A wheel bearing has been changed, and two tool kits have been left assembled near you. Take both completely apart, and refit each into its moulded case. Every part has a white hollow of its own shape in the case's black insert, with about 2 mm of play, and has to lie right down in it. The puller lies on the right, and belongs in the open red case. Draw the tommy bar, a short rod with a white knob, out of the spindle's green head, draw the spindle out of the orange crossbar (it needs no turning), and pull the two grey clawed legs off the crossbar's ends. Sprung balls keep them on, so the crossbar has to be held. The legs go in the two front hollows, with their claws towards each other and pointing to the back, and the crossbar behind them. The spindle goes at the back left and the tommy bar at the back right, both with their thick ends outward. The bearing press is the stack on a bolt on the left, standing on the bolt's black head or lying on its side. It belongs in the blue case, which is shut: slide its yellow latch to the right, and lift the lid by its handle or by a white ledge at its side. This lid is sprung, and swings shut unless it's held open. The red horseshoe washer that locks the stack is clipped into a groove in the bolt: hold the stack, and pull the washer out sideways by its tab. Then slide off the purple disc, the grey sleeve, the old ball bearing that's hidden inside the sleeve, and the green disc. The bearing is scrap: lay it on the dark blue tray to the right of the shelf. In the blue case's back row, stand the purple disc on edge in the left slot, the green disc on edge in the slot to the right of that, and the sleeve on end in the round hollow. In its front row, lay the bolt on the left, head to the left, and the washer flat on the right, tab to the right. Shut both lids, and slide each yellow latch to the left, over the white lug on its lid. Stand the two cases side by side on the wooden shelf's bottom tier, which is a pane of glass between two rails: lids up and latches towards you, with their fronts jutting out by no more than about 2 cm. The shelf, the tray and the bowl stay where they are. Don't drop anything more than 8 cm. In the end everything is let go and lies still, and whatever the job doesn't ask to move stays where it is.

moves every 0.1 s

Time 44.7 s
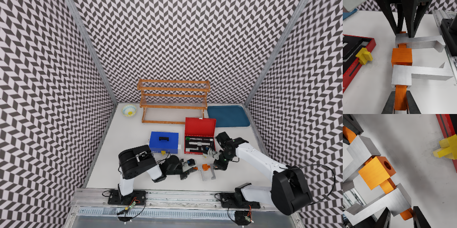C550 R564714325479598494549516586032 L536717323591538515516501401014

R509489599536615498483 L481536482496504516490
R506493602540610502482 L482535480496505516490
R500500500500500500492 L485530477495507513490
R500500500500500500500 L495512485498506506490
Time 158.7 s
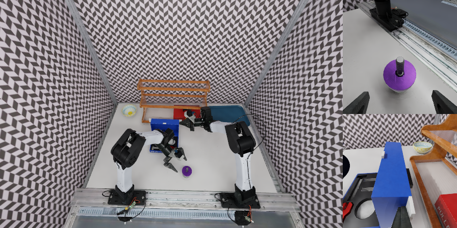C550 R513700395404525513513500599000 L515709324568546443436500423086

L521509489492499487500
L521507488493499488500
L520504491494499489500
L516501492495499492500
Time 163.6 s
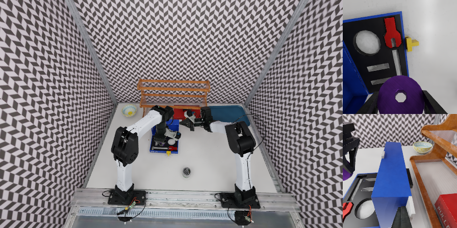C550 R513700395404525513513500599000 L485701360499599489481489402057

L451540551519488537490
L468531537515492523490
L480525524510494513490
L486514513506496507490
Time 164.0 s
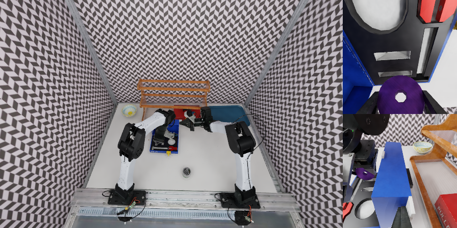C550 R513700395404525513513500599000 L475713370473596500490498400057

L490507510504497504490
L491504508503497504490
L491504506502497504490
L491504505502498504490
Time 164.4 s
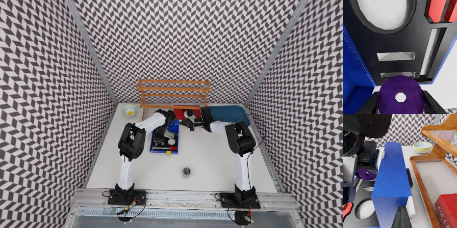C550 R513700395404525513513500599000 L475713371472596502491499400057

L491504505502498503490
L492503504502498503490
L494502502
L497502501
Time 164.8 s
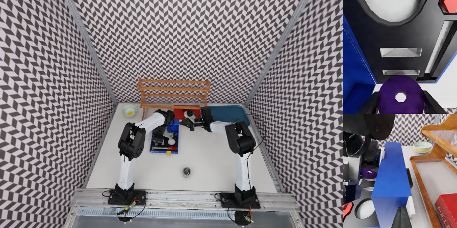C550 R513700395404525513513500599000 L473714373470595503493501400057

hold
hold
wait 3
L502502499
L502505498
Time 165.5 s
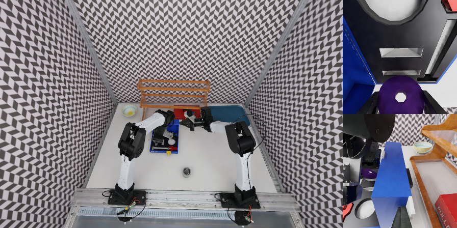C550 R513700395404525513513500599000 L473715373469595503493501400057

L502504498
L503503499
L503501500
L503500500
L503500500
L503500500
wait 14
L501503501
L501506501
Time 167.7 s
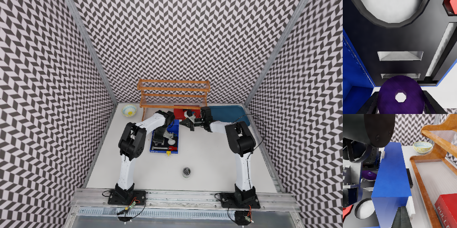C550 R513700395404525513513500599000 L473716373469595503494501400057

L500509500
L500511499
L499509498
L498508497
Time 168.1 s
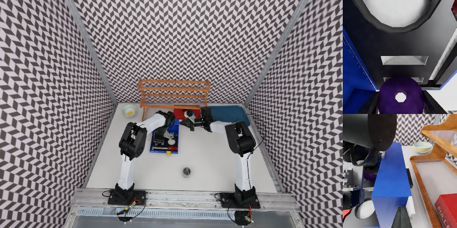C550 R513700395404525513513500599000 L473717373469595504494502400057

L498507497
L498506496
L498506496
L498506496
L498504496
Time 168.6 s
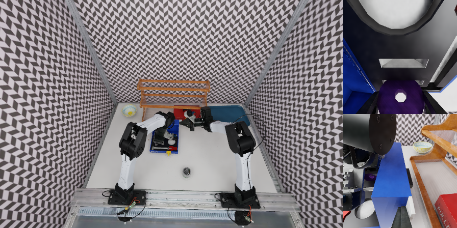C550 R513700395404525513513500599000 L473718373469595504494502400057

L499502497
L499501498
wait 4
L500502499
L500504500
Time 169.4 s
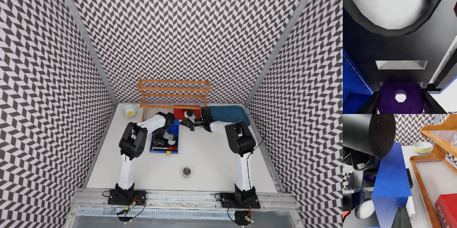C550 R513700395404525513513500599000 L473719372469595503494501400057

L500506500
L500508501
L500506501500500499514
L500504501500500499508
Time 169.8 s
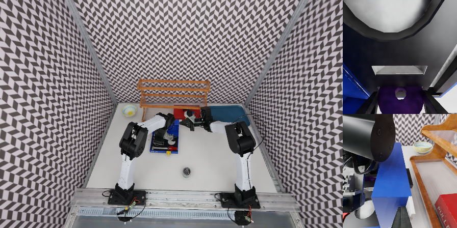C550 R513700395404525513513500599000 L473721372469595503494501400064

L500502501500500499505
hold
hold
hold
hold
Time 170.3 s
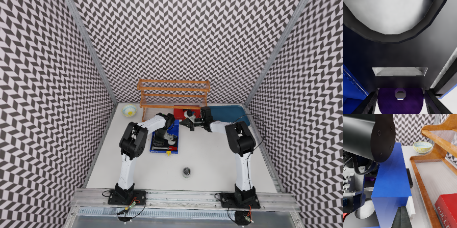C550 R513700395404525513513500599000 L473721372470595503494501400065

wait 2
L501493500
L502485500
L506475497500501498500
L509465495500501496500
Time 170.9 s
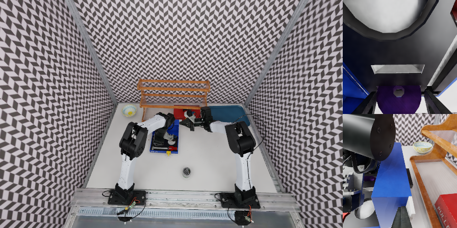C550 R513700395404525513513500599000 L473720372470595502494500400065

L523465479500502485500
L536465465499504476500
L549469449497507466505
L558477442496509460505
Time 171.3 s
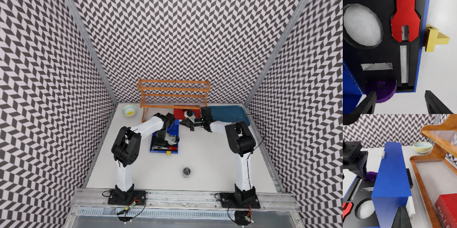C550 R513700395404525513513500599000 L481712360490600499490498401068

L563484441495512456506
L567486443495513454500
L569488446495515453505
L569488447495517453500
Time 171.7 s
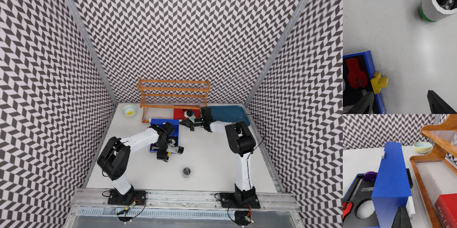C550 R513700395404525513513500599000 L496712338527595488477494403075

L564490453495517457500
L559489460496516460500
L545489473498512469500
L532490482499508478500
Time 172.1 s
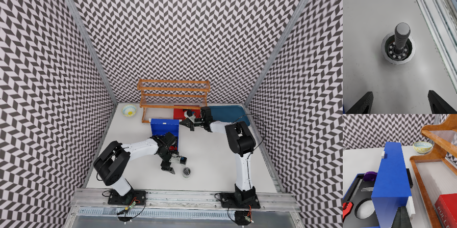C550 R513700395404525513513500599000 L506715324549584475463493407076

L523487493501505484500
L517485499502503488500
L512486501502502491500
L509488500502501493500
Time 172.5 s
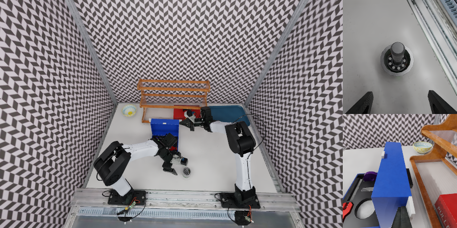C550 R513700395404525513513500599000 L510714322555579473460496408076

L508489500502501494500
L507489500502501495500
L507490500502501495500
L505493500501501497500
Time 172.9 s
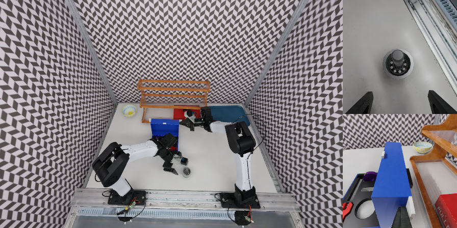C550 R513700395404525513513500599000 L512712322558577473459499409076

L503496500
hold
hold
hold
L507503499
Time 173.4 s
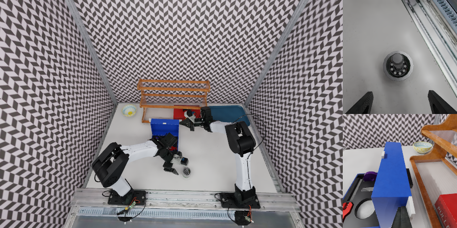C550 R513700395404525513513500599000 L512712322559576473458500409076

L514506497
L520510496
L522515496
L519517499500497501500
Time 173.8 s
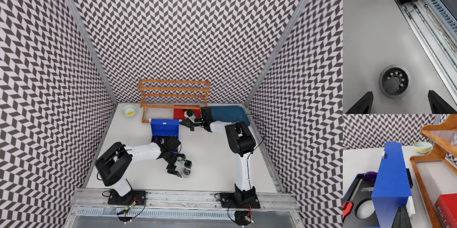C550 R513700395404525513513500599000 L517713319559575471456500410076

L517515501501497501500
L513514504502496502500
L510515503501496503500
L506513504501497503500
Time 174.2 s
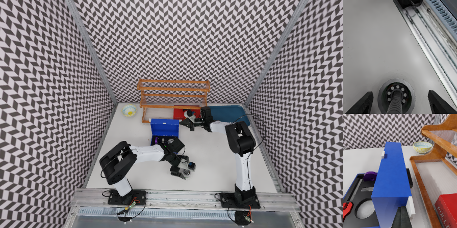C550 R513700395404525513513500599000 L522715317560575471456500410076

L503511505501497503500
L500509506502497503500
L499509506502497503500
L499509506502498503500
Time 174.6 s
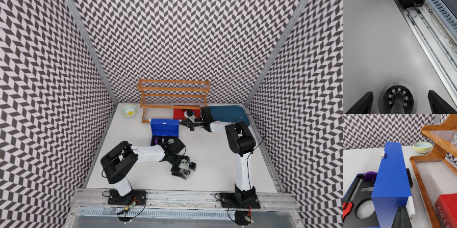C550 R513700395404525513513500599000 L523716317560574471457500410076

L498509505502498503500
L498508504501498503500
L499505503
L499503501
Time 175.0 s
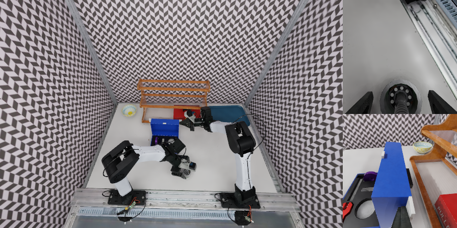C550 R513700395404525513513500599000 L523718318559576473459500409076

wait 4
L499501500
L498502500
L498501501
L498501500
L498501500
hold
hold
hold
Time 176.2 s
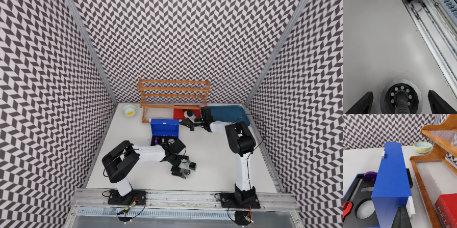C550 R513700395404525513513500599000 L523718318559577474459500409076

L499501499500500500462
L500500500500500500462
L500500500500500500480
L500500500500500500489
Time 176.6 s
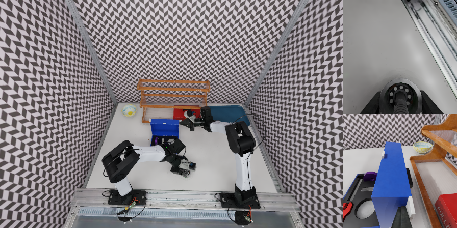C550 R513700395404525513513500599000 L522718318558577474459500409050

L500499500500500500489
L500499500500500500489
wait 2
L500492500
L500485500
L499474499
L499462500500500500490
L501453501
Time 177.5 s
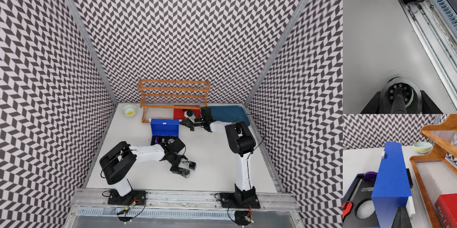C550 R513700395404525513513500599000 L522713317557577473459498409050

L501450501
L500452500
L499454499
L499460500
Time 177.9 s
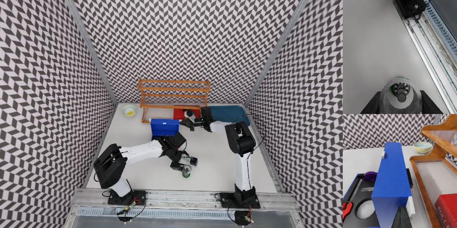C550 R513700395404525513513500599000 L522701318558577473459499409050

L500465500500500499490
L500476500
L500483499
L498484507501496499490
